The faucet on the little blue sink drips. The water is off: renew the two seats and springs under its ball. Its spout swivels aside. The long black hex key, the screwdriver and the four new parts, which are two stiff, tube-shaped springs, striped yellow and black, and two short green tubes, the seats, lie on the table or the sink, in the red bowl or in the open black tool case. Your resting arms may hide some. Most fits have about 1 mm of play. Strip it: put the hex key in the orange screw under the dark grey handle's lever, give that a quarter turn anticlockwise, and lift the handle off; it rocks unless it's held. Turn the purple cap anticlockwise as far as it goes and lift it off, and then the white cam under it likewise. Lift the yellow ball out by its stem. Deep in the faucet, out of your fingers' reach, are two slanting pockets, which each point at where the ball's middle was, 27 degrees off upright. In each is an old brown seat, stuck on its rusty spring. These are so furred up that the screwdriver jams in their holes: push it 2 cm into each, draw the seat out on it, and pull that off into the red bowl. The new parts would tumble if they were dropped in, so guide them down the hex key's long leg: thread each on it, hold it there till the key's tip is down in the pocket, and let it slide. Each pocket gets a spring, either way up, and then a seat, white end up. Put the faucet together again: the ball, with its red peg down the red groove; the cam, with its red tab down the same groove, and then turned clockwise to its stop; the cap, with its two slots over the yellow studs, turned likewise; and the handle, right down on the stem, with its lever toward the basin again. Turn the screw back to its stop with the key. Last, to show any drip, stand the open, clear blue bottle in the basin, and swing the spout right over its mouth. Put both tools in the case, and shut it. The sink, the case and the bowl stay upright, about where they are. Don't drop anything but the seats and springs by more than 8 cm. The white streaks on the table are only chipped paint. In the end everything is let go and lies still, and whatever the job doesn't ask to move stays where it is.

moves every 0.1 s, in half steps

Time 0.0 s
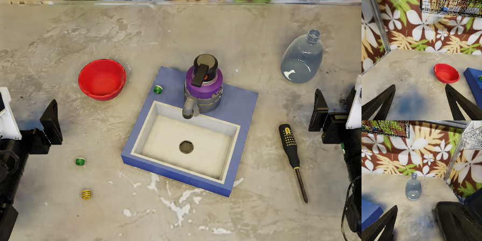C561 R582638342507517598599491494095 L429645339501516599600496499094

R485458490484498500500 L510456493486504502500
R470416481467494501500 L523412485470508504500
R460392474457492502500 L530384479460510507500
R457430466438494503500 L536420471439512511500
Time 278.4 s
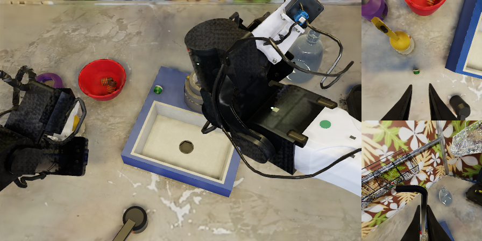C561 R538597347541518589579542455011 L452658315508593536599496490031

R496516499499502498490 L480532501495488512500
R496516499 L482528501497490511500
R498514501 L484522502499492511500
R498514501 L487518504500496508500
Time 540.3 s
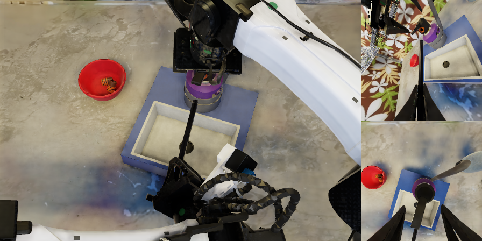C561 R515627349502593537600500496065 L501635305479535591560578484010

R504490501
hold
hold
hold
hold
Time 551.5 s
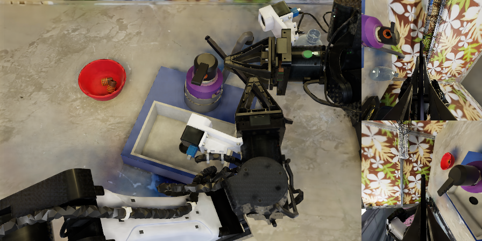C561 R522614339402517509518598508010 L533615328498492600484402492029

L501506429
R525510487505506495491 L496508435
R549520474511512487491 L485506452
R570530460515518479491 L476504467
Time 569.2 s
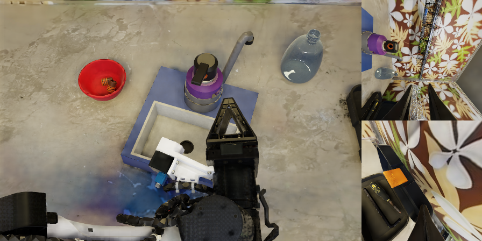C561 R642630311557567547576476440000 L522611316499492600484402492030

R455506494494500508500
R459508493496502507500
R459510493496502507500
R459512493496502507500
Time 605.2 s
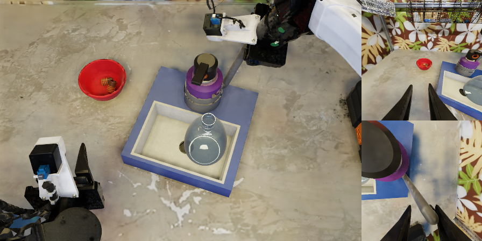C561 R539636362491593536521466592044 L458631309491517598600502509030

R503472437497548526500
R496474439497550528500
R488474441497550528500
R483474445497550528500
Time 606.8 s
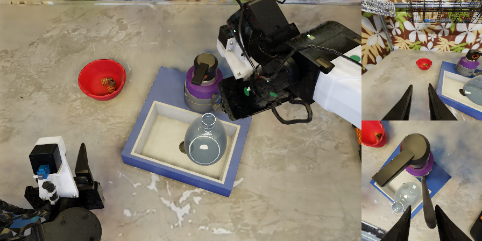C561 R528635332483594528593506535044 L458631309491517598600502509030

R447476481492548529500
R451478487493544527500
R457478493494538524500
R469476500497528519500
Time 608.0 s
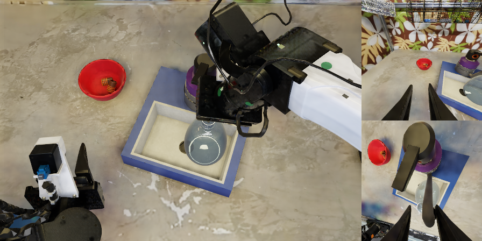C561 R518635328478594525597523498044 L458631309491517598600502509030

R484476511507504509500
R484476511508502506500
R484476511508500506500
R484478511508500506500
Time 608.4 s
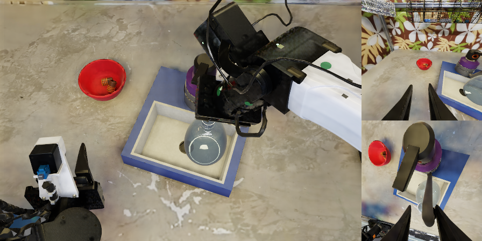C561 R517635328477594525597524497044 L458631309491517598600502509030

R487478512508500506500
R491482511507500504500
R493486510507500504500
R496492507
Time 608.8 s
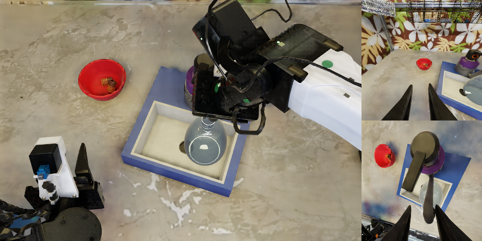C561 R516633329475593527596526498044 L458631309491517598600502509030

R499496502
hold
R503500497
R505500496
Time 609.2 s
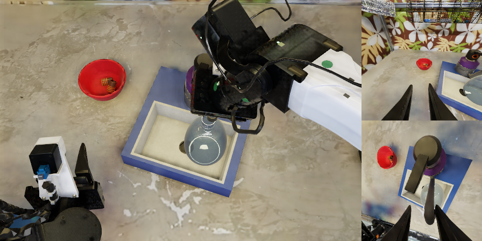C561 R515633330474592528596527498044 L458631309491517598600502509030

R505500496
R505500496
R503500497
R505500496
R505502496
R503504497
R503506497
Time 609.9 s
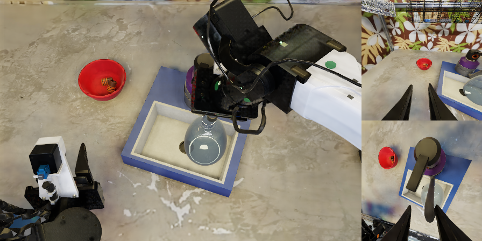C561 R515632329474592529596528498044 L458631309491517598600502509030

R503508497
R503506497
R501506498
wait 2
R502502499498500499495
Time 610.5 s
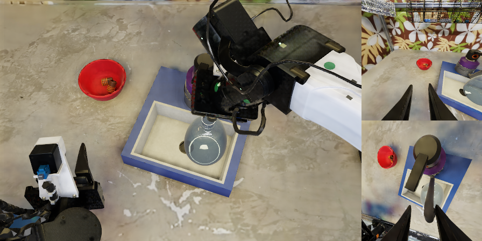C561 R515632329474592528596527498043 L458631309491517598600502509030

R502502499498500499495
R502502499498500499495
R500502500498500501495
R498502501498500501495
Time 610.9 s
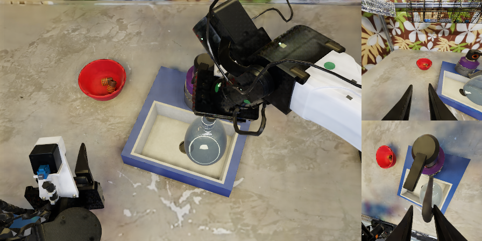C561 R516633329475593528596526498036 L458631309491517598600502509030

R498500501498500501495
R498500501498500501495
R499500502500500500495
R497500503500500500495
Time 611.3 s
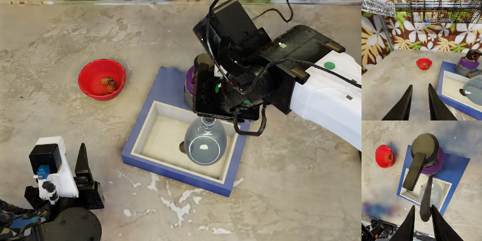C561 R516633329475593528597526498029 L458631309491517598600502509030

R497500505500500500495
R497498505501500502495
R497498503501500502495
R497498503502500501495
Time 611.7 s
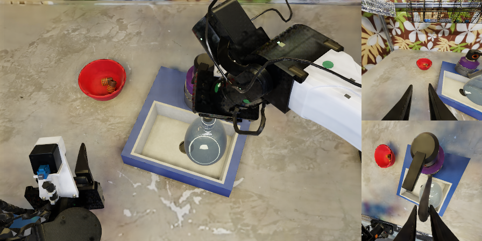C561 R516633329476593527597526498023 L458631309491517598600502509030

R497498503502500501495
R499498504502500501495
R499498504502500501495
R499498504502500501495
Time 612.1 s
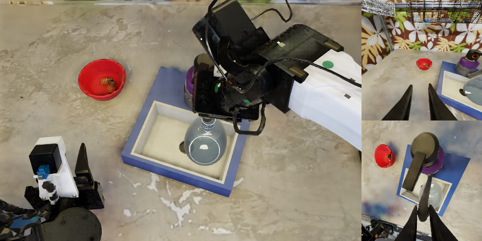C561 R516633329476593527597526498021 L458631309491517598600502509030

R497498503502500501508
R497498503
R499498502
R499498502
R499498502
R497498503
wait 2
R499498502
hold
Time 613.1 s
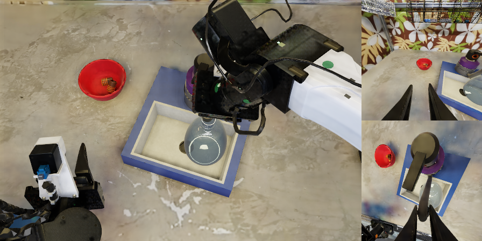C561 R516633329476593527597526498022 L458631309491517598600502509030

hold
hold
hold
hold
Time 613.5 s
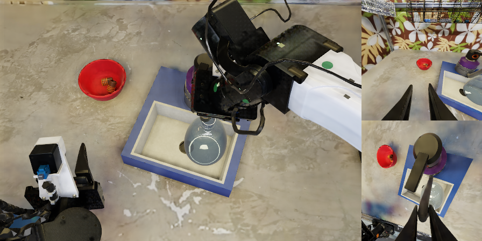C561 R515633329474593528596527498021 L458631309491517598600502509030

R504500501
R506500498
R506500498
R504500499499502498523
R504500499499502498523
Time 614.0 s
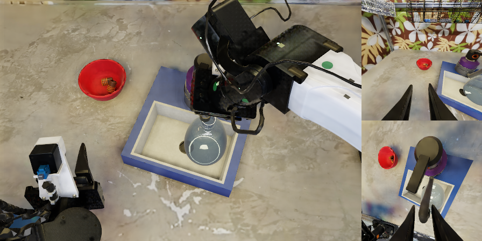C561 R515632330474592529596528499036 L458631309491517598600502509030

R507502494497500497513
R507504490495500497500
R507504490495500497500
R506504490495500497500
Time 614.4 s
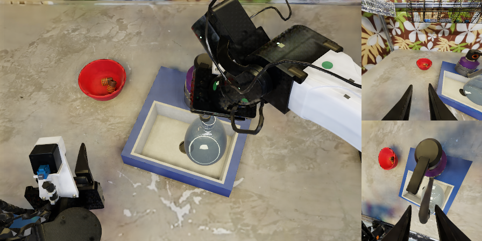C561 R515632330474592529596528498043 L458631309491517598600502509030

R506502490
R504502493
R509476489
R514452484
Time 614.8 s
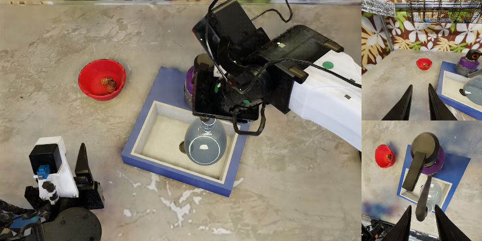C561 R516632328476593527597526498043 L458631309491517598600502509030

R517430479
R515416479
R512442482
R507472488
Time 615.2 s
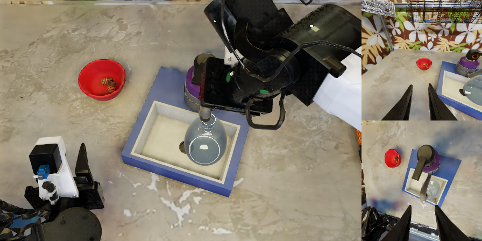C561 R518621326474592529596528498043 L458631309491517598600502509030

R504498493
hold
hold
R497498505
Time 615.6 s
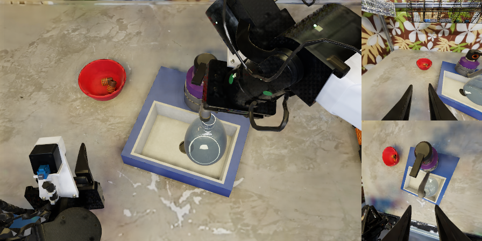C561 R519621325475593528596527498043 L458631309491517598600502509030

R495498505
R495498505
R497502503
R497504503
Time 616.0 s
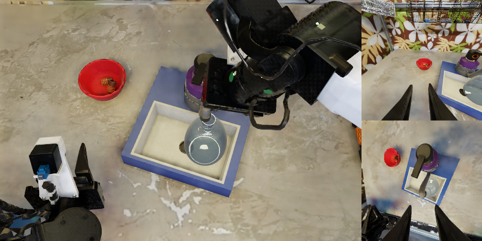C561 R519620325475592528596527498043 L458631309491517598600502509030

R499506502
R499506502
hold
hold
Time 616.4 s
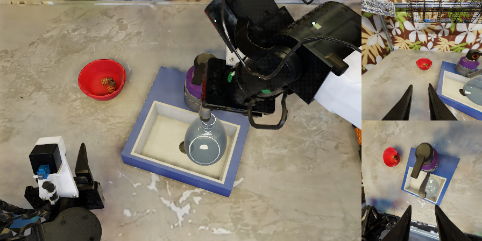C561 R519621325475593528596527498043 L458631309491517598600502509030

hold
R500518508500494500500
R502534514500490500500
R502536514500488500500
R499542511498490499500
R493536510500490500500
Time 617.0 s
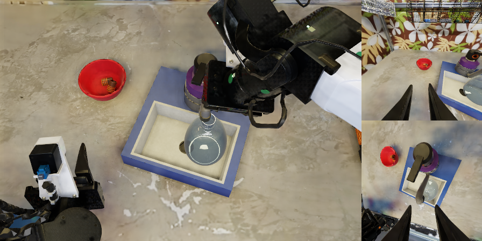C561 R519625327474593527596526500043 L458631309491517598600502509030

R490534509500492500500
R493528506500494500500
R493524504
R492524502
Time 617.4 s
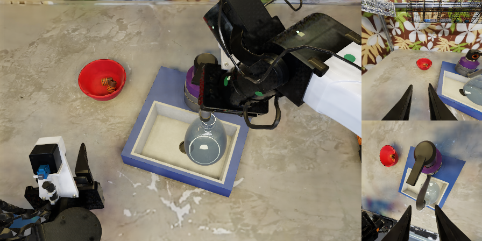C561 R518628328474593527596527502043 L458631309491517598600502509030

R492526502
R492530500
R492530500
R494524500
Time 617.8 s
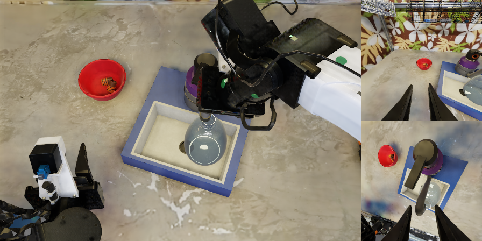C561 R517631329474593527596527502043 L458631309491517598600502509030

R496518499
R497514497
R498514494
R498514494
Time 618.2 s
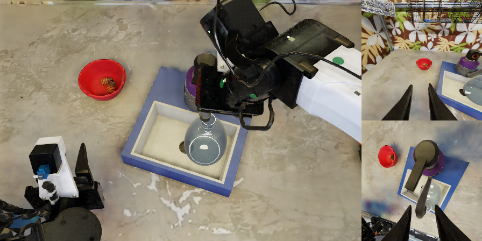C561 R517631330473592528596527502043 L458631309491517598600502509030

R500514494
R498510494
R499506496
hold
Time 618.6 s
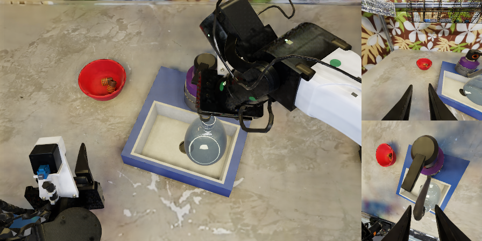C561 R517633329474593527596527502043 L458631309491517598600502509030

hold
R499500498500496500495
R499500498500498500495
R499500498500498500495
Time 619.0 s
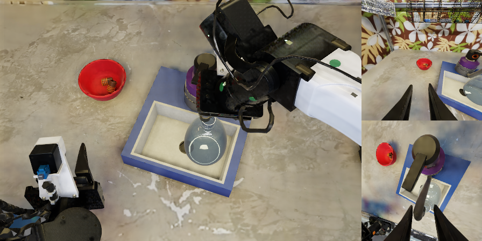C561 R517633329474593527596526503038 L458631309491517598600502509030

R500500500500500500495
R500498500500500500495
R500498500500500500495
R500500500500500500495
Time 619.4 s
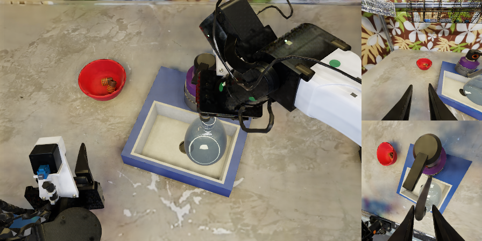C561 R516633329473593526596527504032 L458631309491517598600502509030

R502500499500500500495
R504500499499500498495
R504500499499502498495
R504500499499502498495
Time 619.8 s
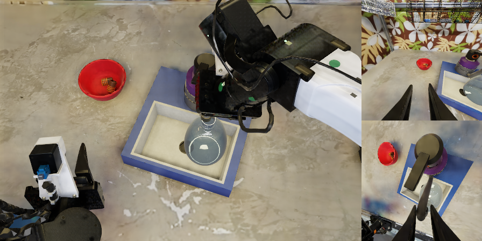C561 R516633329472592526596528504025 L458631309491517598600502509030

R504500501499502498495
R506500500499502498495
R504500501499502498495
R504500501499502498495
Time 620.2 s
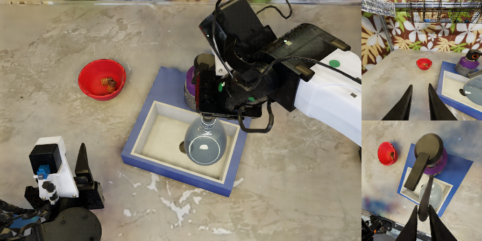C561 R516633329472592526596528504020 L458631309491517598600502509030

R504500501499502498495
R504500501499502498495
R504500501499502498508
hold
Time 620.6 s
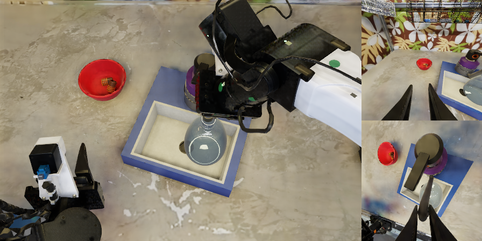C561 R516633329472592526596528504020 L458631309491517598600502509030

hold
hold
R501498502502500499523
R501498502502500499523
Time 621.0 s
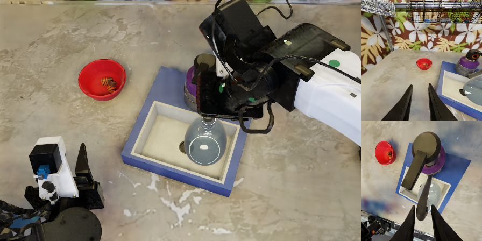C561 R517633329475593526597525503036 L458631309491517598600502509030

R496498501501500502514
R492496502
R490496503
R490496503
R490496503
R492496502
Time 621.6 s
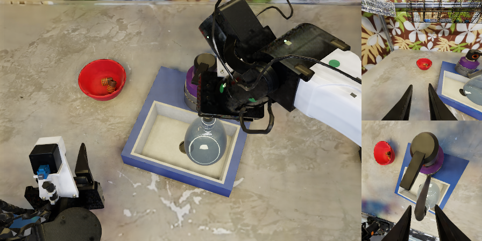C561 R517633329475593526597525503043 L458631309491517598600502509030

R503472495
R515448487
R523426479
R533416470
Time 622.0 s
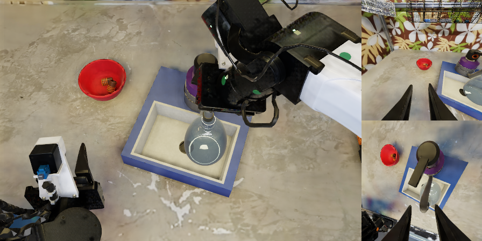C561 R517627329473592527596527503043 L458631309491517598600502509030

R531436471
R526462474
R519488478
R516498483
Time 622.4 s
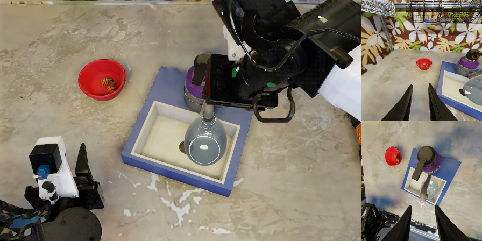C561 R519621327473592527596528503043 L458631309491517598600502509030

R513496488
R510494491
R508494492
R507494494
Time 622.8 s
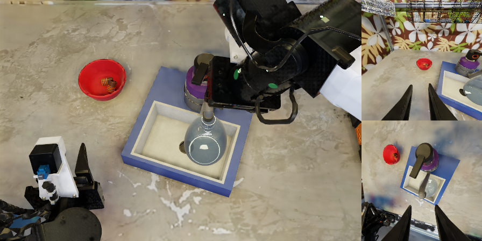C561 R520621325474593526596527503043 L458631309491517598600502509030

R505494496
hold
hold
R500506500
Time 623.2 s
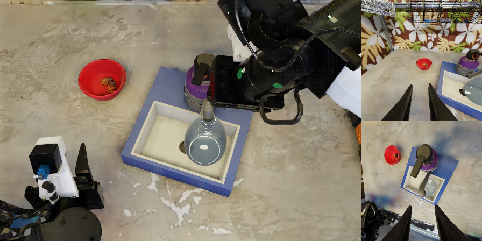C561 R521620325473593527596527504043 L458631309491517598600502509030

R498506501
R500506500
R500506500
R500506500
R498504501
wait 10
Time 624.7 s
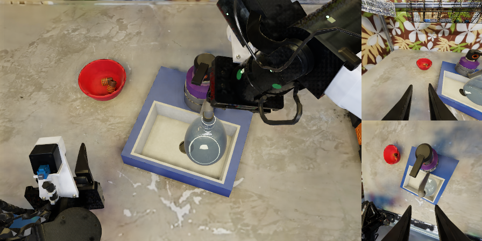C561 R521620325473593526596527504043 L458631309491517598600502509030

hold
hold
hold
hold
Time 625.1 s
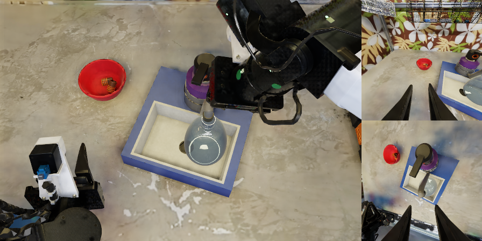C561 R521620325474593526596526504043 L458631309491517598600502509030

done
